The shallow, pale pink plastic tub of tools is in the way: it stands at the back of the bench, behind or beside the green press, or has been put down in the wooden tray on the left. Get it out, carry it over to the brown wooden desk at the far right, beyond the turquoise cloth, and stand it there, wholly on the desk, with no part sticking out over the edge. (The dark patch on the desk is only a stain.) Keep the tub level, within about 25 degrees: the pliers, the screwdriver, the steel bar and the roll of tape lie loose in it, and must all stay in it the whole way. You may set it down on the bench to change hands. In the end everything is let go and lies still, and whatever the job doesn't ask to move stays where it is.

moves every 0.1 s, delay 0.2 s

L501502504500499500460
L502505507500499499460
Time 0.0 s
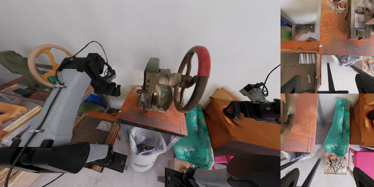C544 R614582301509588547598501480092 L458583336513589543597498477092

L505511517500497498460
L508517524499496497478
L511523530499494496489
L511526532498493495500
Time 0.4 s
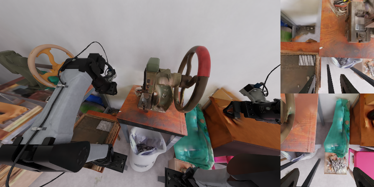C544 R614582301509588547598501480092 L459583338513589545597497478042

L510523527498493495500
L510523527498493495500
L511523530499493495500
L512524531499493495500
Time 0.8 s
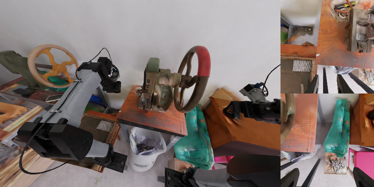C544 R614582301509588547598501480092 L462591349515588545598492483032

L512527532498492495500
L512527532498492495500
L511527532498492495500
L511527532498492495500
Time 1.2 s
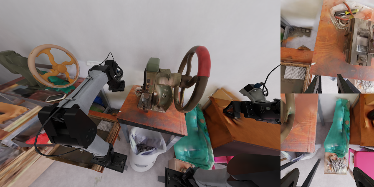C544 R614582301509588547598501480092 L467598362516587547599487490032

L512526533499492495500
L512524533499492495500
L512521534500492495500
L513518537501492494500
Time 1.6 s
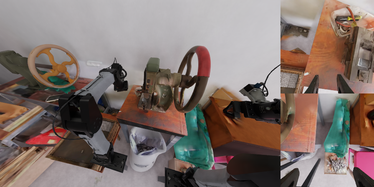C544 R614582301509588547598501480092 L471608373517587547598481499032

L513513539503493494500
L514513539503493495500
L515515538503493495500
L515513534503493495500
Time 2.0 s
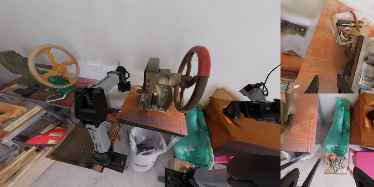C544 R614582301509588547598501480092 L474617383518586547597476507032

L515516533502493495500
L515516534502493496500
L514513530503495497500
L514513525502496497500
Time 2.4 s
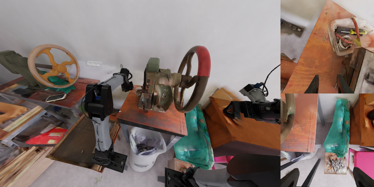C544 R614582301509588547598501480092 L478624393519585549595472513032

L513510522503496497500
L512508522503496498500
L510506517502497499500
L509504516502498499500
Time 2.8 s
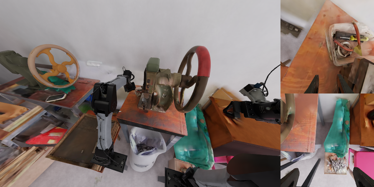C544 R614582301509588547598501480092 L482630399519585549594469517032

L508502515503498499500
L508501515504499499500
L508502513503499499500
L508502512
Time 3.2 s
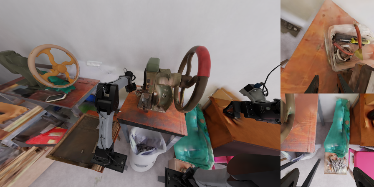C544 R614582301509588547598501480092 L484634402519585550593468519032

L508502512
L508501513503499500500
L507499512
L506498510
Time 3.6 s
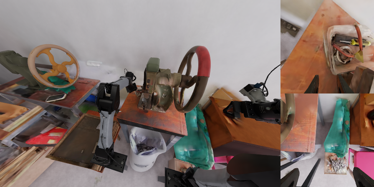C544 R614582301509588547598501480092 L485636404519584550592467520032

L504496509
L504495508
L504496508
L504496508
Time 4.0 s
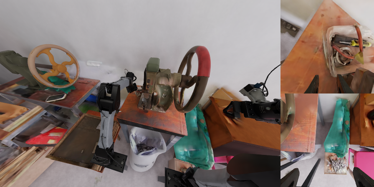C544 R614582301509588547598501480092 L486637405519584550592467521032

L504496508
L504496508
L504496508
L504496508
L504496508
L504496507
L504497505
L503498505
L503498505
L503498505
L503498505
L503498505
L503499503
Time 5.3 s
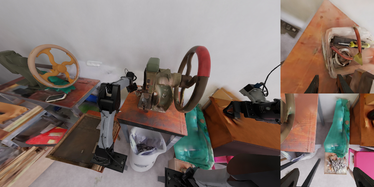C544 R614582301509588547598501480092 L486636405519584551592466521032

L502499502
hold
hold
hold
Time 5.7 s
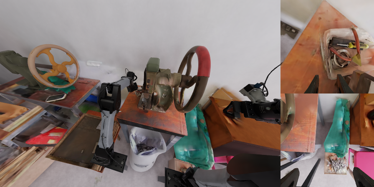C544 R614582301509588547598501480092 L487636406519583552592466520032

hold
L500503502
L500506503
L501515505
L501521507499501500500
L501528509
L502530510
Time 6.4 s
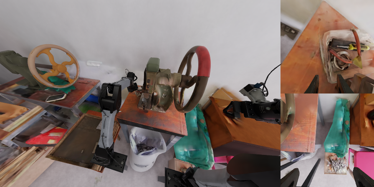C544 R614582301509588547598501480092 L487638408519583553592466520031

L502528510500502500500
L502525509
L502519507
L502515506
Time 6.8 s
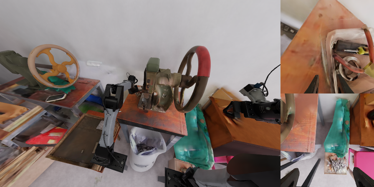C544 R614582301509588547598501480092 L488649412519583552592466520031

L502510505
L502506504
L498503502500502501500
L495501501499501502500
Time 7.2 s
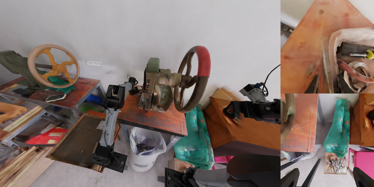C544 R614582301509588547598501480092 L488654413519583552592466520031

L488500500499500504500
L481502498498499507500
L473503497497497510500
L469502497496496512500
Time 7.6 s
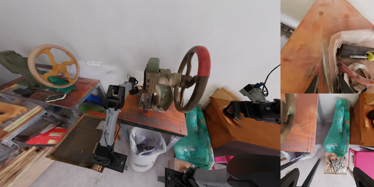C544 R614582301509588547598501480092 L488654414518584552592467520031

L462503497495494516500
L457505497495493518500
L453506497495492518469
L450508496495491518469
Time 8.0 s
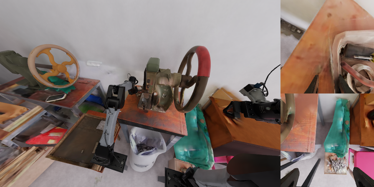C544 R614582301509588547598501480092 L484653413509586550594477523031

L446510494494490516490
L445510495495490512493
L442511496496490509493
L443511496496490507493
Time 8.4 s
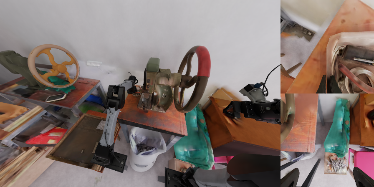C544 R614582301509588547598501480092 L479653414497587548596489527008

L449511495496491505494
L456511494496492504494
L463511494496494503494
L466511493496494503494
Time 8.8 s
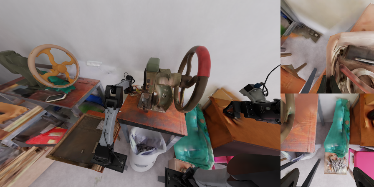C544 R614582301509588547598501480092 L467653415489587548594494533007

L467511493496494503494
L467511493496494502494
L465511493496494502494
L465511493496494502494
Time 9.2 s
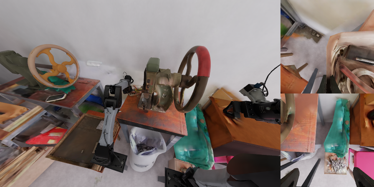C544 R614582301509588547598501480092 L464653415487587547594495534007

L467511493496494502494
L472511493496495502494
L476511493496495502494
L477511493496496502494
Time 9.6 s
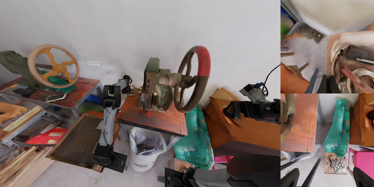C544 R614582301509588547598501480092 L461653415486587547593495536007

L477511493496496502494
L477511493496496502494
L477511493496496502494
L477511493496496502494
L479511493496496502494
L484510494497497502494
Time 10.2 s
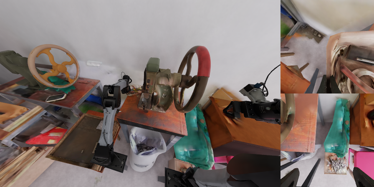C544 R614582301509588547598501480092 L460653415486587547593495536007

L490510494497498502494
L493510494497498502494
L493510494497498502494
L493510494497498502494
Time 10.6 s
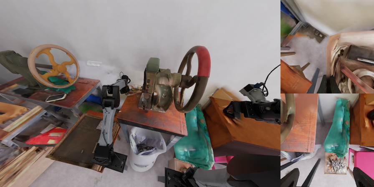C544 R614582301509588547598501480092 L456653415485587546592496539007

L493510494497498502494
L493510494497498502494
L493509494497498502494
L494509495497499501494
L495509495497499501494
L495508495497499501494
L496497499500499500494
L497486503503499499494
L498476507506498498494
L499465511509498497494
L499466510508499497494
L501467510508499498494
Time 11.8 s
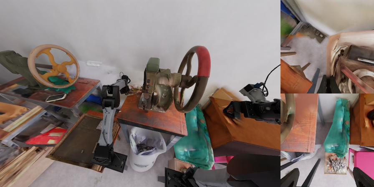C544 R614582301509588547598501480092 L456653415484587546592496539007

L504466511509500497494
L507466511509500497494
L507467511508500497494
L507467511508500497494
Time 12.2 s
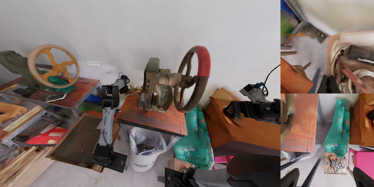C544 R614582301509588547598501480092 L454653415483588545591497541007

L507466511509501497494
L508467512509501497494
L508467512509501497494
L508467512509501497494
L508467512509501497494
L508467512509501497494
L508467512509501497494
L508468511508501497494
L507468511508501497494
L507469511508501497494
L507469511508501497494
L507469511508501497494
L507469511508501497494
L507469511508501497494
L507470510508501498494
L506472509507500498494
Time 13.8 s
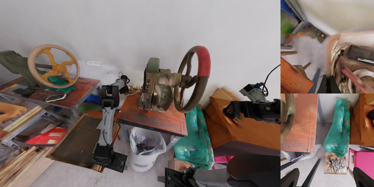C544 R614582301509588547598501480092 L454653415483587545591497541007

L506476507506500498494
L506481506505501498494
L506485504504501498494
L506487503503501498494
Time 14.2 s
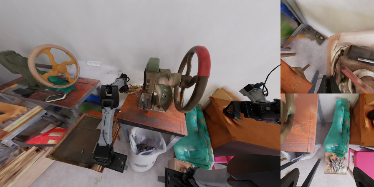C544 R614582301509588547598501480092 L454649417483586548591495541007

L506487503503501498494
R496499499501500500500 L503485502503500499494
R491498498502500500500 L501483500
R480495496505501499500 L494478497501498499494
R470489494508501498500 L488474493500497500494
R459483492510501497500 L480470490500495500494
